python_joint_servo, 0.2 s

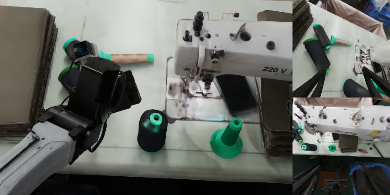R joints -13 75 98 -83 -6 -12, 273 -275 318, 50 -1 -86, 0 -100 1, 95. L joints -26 92 57 -7 -10 -37, 415 68 132, 74 -15 -66, 13 -93 35, 87. Camera -1 -4 849, 48 0 -88, 0 -100 0
right.servo_j([-0.230, 1.316, 1.714, -1.451, -0.100, -0.205])
right.gripper.move(0.095)
left.servo_j([-0.447, 1.607, 0.995, -0.123, -0.181, -0.650])
left.gripper.move(0.087)

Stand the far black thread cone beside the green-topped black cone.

left.servo_j([-0.496, 1.717, 1.141, -0.345, -0.417, -0.841])
left.gripper.move(0.088)
